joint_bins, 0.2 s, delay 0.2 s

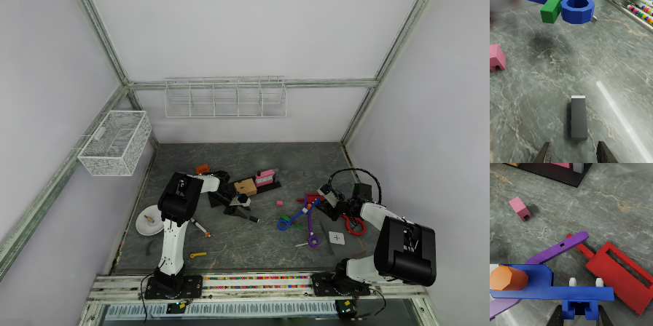R joints -19 82 36 -21 -41 -55, 300 -294 69, 49 51 -70, 71 -70 -2, 26. L joints -22 124 73 -40 59 93, 284 37 32, -34 -80 -50, -92 39 -1, 38. Camera -114 58 871, 64 -2 -77, -2 -100 1

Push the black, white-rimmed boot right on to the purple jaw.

128 128 128 128 128 128 39 126 128 126 135 128 123 105
